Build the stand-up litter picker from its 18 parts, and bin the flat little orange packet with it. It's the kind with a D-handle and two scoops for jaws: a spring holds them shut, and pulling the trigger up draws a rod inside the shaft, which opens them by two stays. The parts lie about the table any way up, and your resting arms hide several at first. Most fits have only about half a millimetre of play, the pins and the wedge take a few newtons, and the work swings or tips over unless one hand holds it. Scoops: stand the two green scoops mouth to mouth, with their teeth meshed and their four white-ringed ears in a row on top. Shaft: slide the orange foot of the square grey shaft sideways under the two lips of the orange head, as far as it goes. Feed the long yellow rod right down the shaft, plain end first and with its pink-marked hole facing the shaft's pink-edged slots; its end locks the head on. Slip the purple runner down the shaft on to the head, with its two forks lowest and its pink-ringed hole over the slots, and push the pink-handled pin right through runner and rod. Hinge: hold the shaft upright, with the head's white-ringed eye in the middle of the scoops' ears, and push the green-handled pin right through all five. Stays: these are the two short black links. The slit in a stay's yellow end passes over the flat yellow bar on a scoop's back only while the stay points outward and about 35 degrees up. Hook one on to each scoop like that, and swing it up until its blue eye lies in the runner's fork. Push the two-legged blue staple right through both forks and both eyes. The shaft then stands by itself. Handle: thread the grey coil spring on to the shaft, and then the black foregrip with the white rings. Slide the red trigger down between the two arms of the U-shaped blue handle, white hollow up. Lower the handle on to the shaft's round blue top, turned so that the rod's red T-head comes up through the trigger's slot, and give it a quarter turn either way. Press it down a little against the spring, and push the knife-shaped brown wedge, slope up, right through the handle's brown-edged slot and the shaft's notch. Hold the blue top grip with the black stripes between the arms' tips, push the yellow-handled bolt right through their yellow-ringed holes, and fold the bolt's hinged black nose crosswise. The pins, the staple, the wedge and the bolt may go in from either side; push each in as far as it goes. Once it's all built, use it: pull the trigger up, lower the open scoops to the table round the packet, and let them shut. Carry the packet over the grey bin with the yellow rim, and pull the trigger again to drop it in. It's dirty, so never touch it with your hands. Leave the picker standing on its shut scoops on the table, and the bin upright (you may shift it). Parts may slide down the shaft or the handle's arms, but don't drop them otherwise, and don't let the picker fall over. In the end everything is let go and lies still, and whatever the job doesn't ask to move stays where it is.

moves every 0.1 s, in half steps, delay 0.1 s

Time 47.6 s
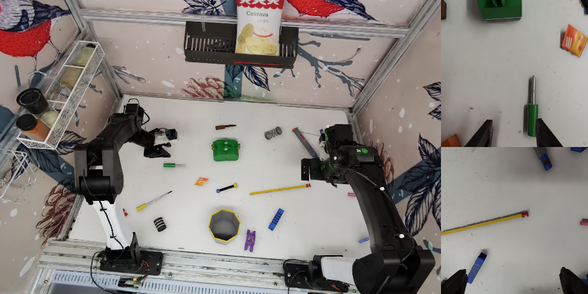C558 R584689341502597526600500492089 L451715379556582507504505400040

L460520458484500512500
L467518460484500512500
L470518460484500512500
L471518461484498512500
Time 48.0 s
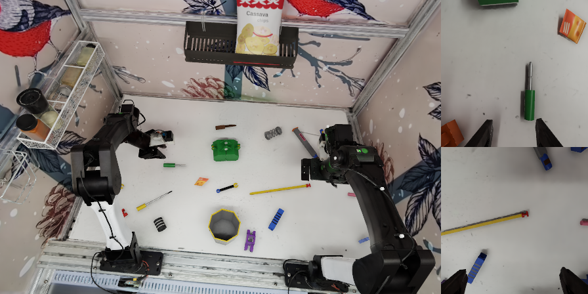C558 R584689341502597526600500492089 L447716378553585506503505400040

L470518463486498511500
L472518463484498510500
L480518464484498507500
L485518464483498505500
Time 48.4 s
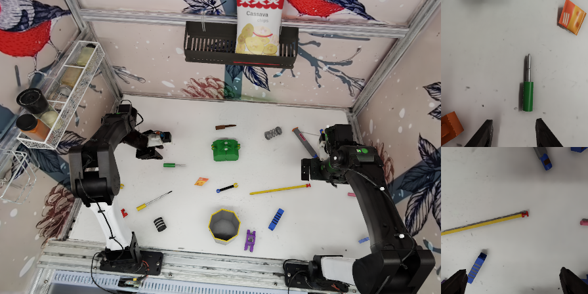C558 R584689341502597526600500492089 L444716377550586506503505400040

L489518466484498504500
L489518466484498504500
L489518466484498504500
L491514473487498504500
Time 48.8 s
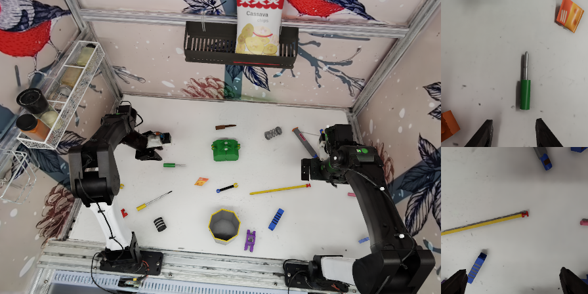C558 R584689341502597526600500492089 L444717375550587504504502400040

L495508483491498503500
L497504491
L499500496
hold
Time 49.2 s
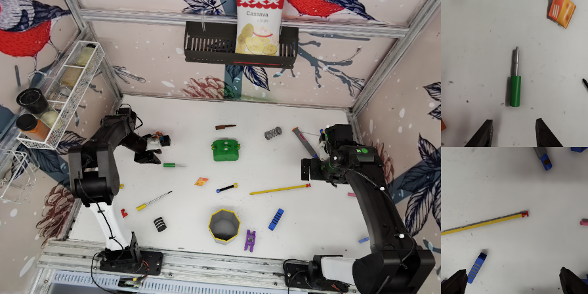C558 R584689341502597526600500492089 L443718373548587501504499400040

hold
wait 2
L506520503501502499500
L511540506501506499500
L510538507503506497500
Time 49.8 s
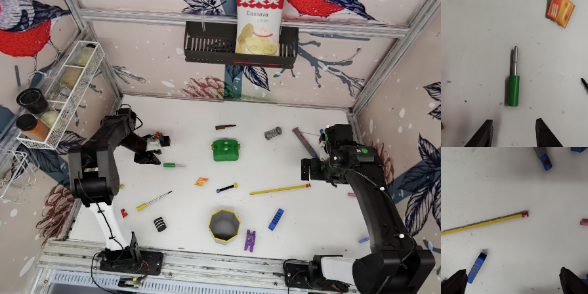C558 R584689341502597526600500492089 L443719372548587500504498400040

L514546512503506497500
L515554510501506496500
L518560507500506497500
L517554506
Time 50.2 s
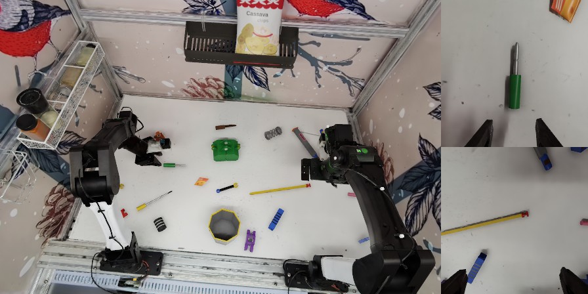C558 R584689341502597526600500492089 L443724373548588501504499400040

L520544509
L520540509
L518540507
L518542505
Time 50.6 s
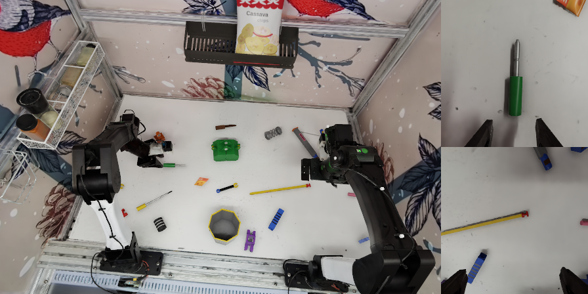C558 R584689341502597526600500492089 L444727373548588502503501400040

L520542503
L520542503
L518536502
L516530502
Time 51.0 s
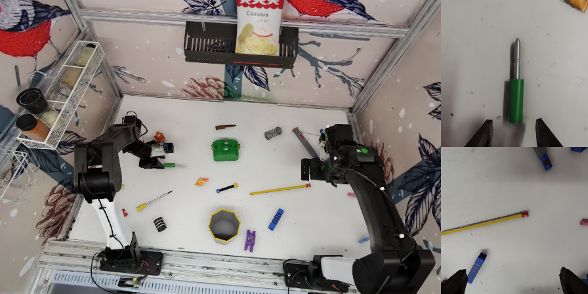C558 R584689341502597526600500492089 L445730374548588502502502400040

L513526502
L513524502
L514524500494502497500
L513520499
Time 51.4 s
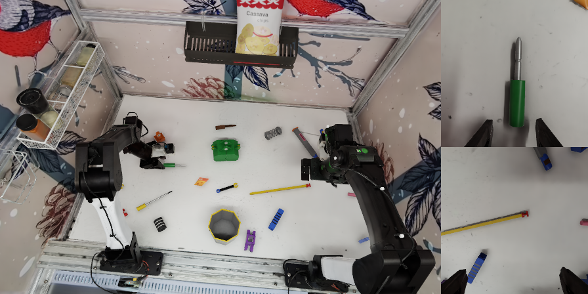C558 R584689341502597526600500492089 L445732374548588501502501400040

L510510502
L504498504
L503496506
L501496504
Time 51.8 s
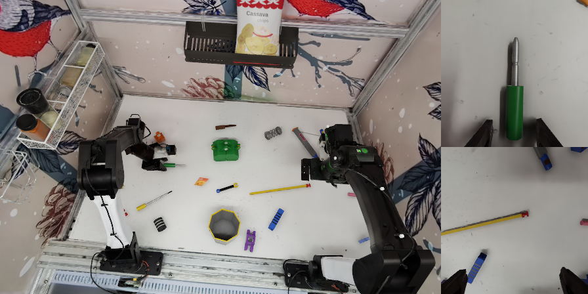C558 R584689341502597526600500492089 L446733373549587500501499400040

L500496503
L500498503
L499498504
L499498504
hold
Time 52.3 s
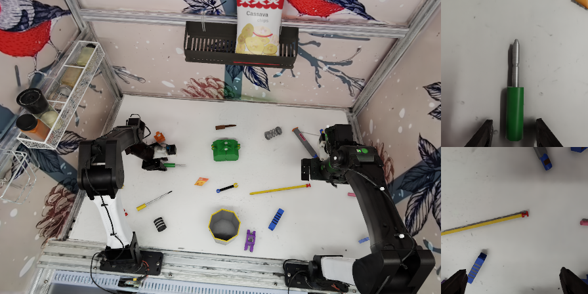C558 R584689341502597526600500492089 L446733374549587500501500400040

hold
hold
hold
L499500499500500500460
L499500499500500500460
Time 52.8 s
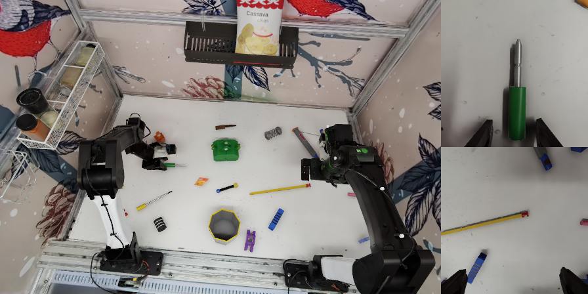C558 R584689341502597526600500492089 L446733374549587500501500400017

L501500499500500500483
L501500499500500500485
L500500497500500500485
L499500499500500500485
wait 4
L500472497
L501444496
L533420491500496503490
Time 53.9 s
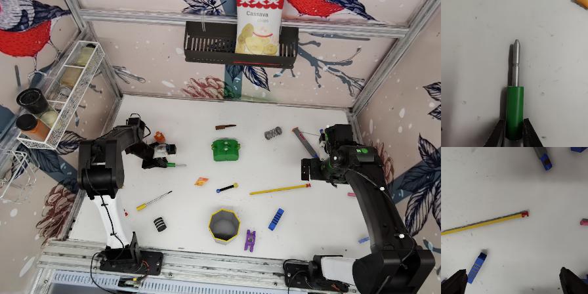C558 R584689341502597526600500492089 L447732373550587499501498400015

L564402491504492507490
L587412486505490509490
L589436483503486511490
L577464482498480513490
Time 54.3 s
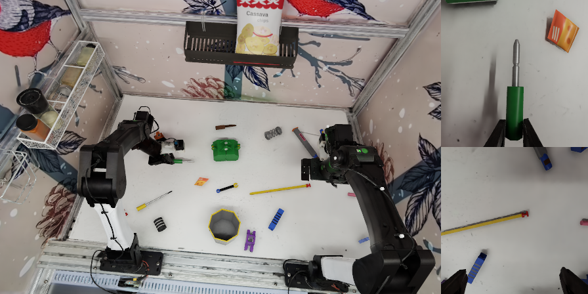C558 R584689341502597526600500492089 L460719371549587501501501400015

L543484490498480513490
L543484492501480513490
L551476495504480513490
L565470493507480513490
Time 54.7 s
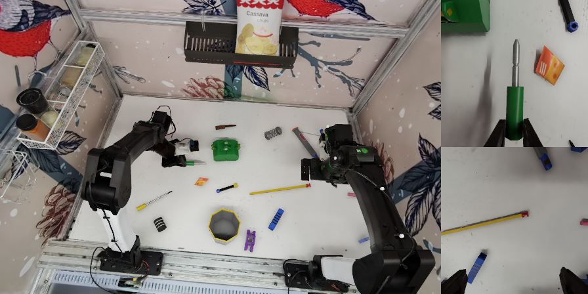C558 R584689341502597526600500492089 L469719368544590500507496400015

L552472497507484510490
L551470501508482511490
L554468504508480511490
L566462506511480512490
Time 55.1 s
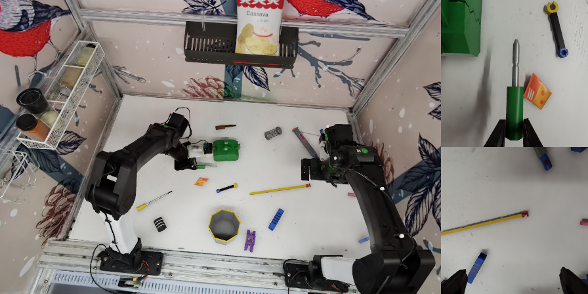C558 R584689341502597526600500492089 L480718364539592499512494401015

L556460510513484507490
L556462510513482507490
L558464508511480509490
L569462508511478512490
